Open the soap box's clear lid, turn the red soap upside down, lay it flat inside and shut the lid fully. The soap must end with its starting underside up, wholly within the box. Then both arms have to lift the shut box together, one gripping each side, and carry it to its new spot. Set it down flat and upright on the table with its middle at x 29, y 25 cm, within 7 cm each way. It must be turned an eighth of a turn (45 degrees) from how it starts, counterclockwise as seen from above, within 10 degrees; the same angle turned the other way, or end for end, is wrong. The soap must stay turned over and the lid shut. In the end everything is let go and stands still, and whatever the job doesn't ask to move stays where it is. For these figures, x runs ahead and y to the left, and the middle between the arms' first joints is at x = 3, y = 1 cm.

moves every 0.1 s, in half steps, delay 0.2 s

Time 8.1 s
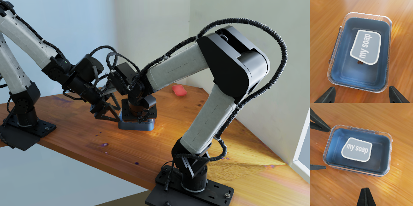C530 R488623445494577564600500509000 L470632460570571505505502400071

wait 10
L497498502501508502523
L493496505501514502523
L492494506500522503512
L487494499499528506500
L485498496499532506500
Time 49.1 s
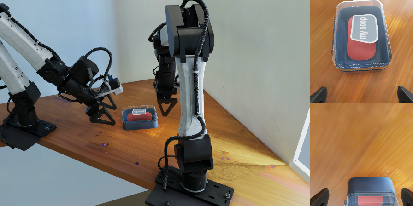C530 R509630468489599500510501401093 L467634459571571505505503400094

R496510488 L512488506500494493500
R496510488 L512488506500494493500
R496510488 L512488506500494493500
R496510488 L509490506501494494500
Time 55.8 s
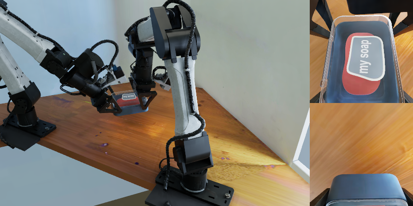C530 R487626475486599501535506407086 L467625466564571530532510406084

R442478546516468508500 L456478534518470502500
R436478551516466508500 L451478538521468502500
R429476556517464510500 L447478540522464504500
R438476547514468510500 L454478535522470504500
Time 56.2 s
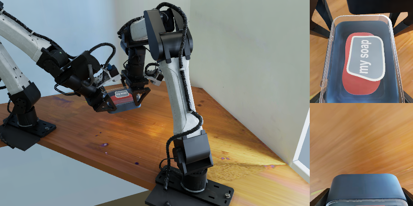C530 R479625481483598504548512413086 L462625470557571542545516412084

R432476546515466511500 L451476538523468505500
R427474549515464511500 L447476540523466505500
R435476544514470512500 L452476536523472505500
R432486546513470511500 L447486543523472505500
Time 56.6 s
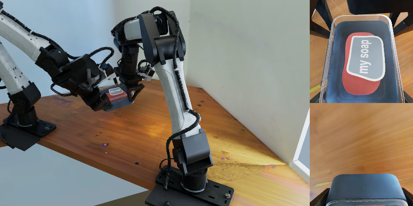C530 R471625488480598506561517423086 L455625474547570554558521422084

R429492548513470511500 L448492547523472505500
R440490543513474511500 L455490544523476505500
R446504541510480510500 L456504546522484507500
R452514539509488509500 L459512546520490503500
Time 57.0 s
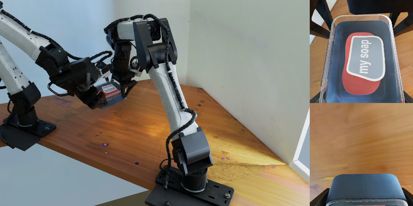C530 R463625495476597507571522433086 L449625479537569563568526431084

R456512539509490509500 L464510543520494503500
R464514533506494505500 L471512538518498502500
R474510529505496504500 L478508535517500500500
R475510527505496504500 L480508534516502498500
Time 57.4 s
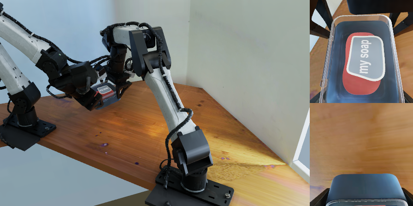C530 R457629499473596507573525436086 L444629483532569565570529435084

R482508520 L484504529516504498500
R486506515 L489502523513504498500
R488506511 L491502519512504496500
R491506509 L493502517512504496500
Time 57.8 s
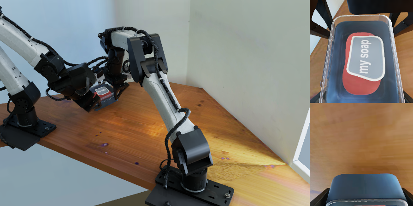C530 R455632503472596509573527437086 L442632487531568567570531436084

R491508509 L493502515512504496500
R491508509 L493504515510502497500
R490506510 L493502515513502498500
R492502506 L494498512512502499500
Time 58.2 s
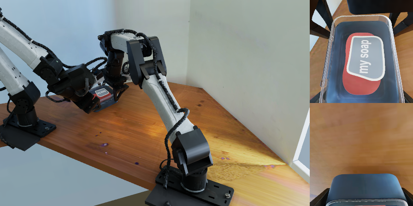C530 R454634504472596508573526437086 L441634487532568566570530435084

R492502506 L494496512512502499500
R491502504 L493496510512500499500
R491502504 L493496510512500499500
R491502504 L493496510510500500500
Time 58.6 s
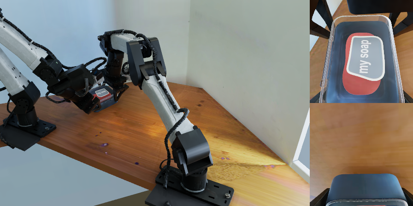C530 R454634504473596509573526437086 L441635488533567567570530435084

R491502504 L493496510510500500500
R491502501 L493496507508500501500
R491502501 L493496507508500501500
R491502501 L493496507507500503500
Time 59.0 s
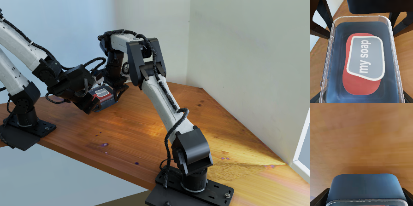C530 R454634504473596509573526437086 L441635488534566567570530435084

R493502500 L493496507507500503500
R493502497 L493496505505500504500
R493502497 L493496505
R495502496 L493496505
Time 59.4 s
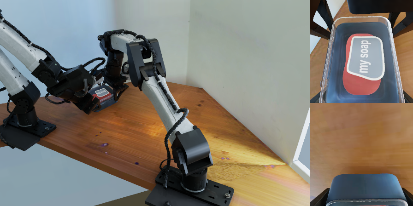C530 R454634505473596509573527437086 L441635488534565568570531436084

R495502496 L495496503
R497504495 L497496502
R500504493
R500504493
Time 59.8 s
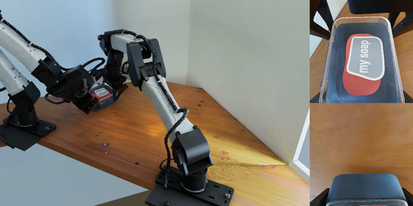C530 R453634505471595510573528437086 L440634489534564569570532436084

R503504493
R503504493
R503504493498500497514
R501504494498500497509
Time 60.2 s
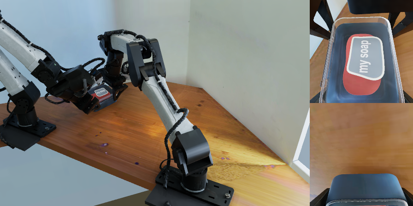C530 R453634505471595510573529438086 L440634489533564569570533436084

R502504496499500498506
R509502499
R517496507502506496500 L502502499497496495500
R516488513503506498500 L502502499497496495500
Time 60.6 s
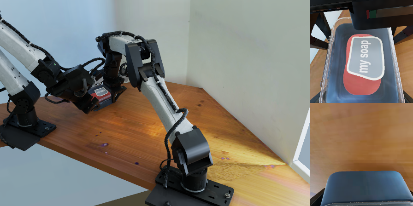C530 R451636503470595507575527440093 L440634489533563570568535436084

R527482525511510492500 L502502499498496497500
R541476537520512483500
R551470547527516479500
R562464556534518471500
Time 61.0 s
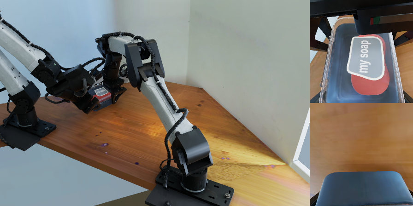C530 R451636503470595507575528440093 L440634489534563570569534436084

R569448559537520469500
R576434561540522469500
R577410553536520474500 L496504501497500500500
R577384543533520477500 L494504502495500496500
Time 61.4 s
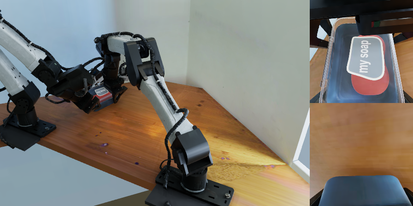C530 R453636506478596515576526441093 L441634489533564569570532436084

R580370526529518482500 L494508502491500491500
R579366510525516487500 L491510501488500487500
R577372501522514489500 L487518502486500488500
R567390501520512490500 L486522500487502492500
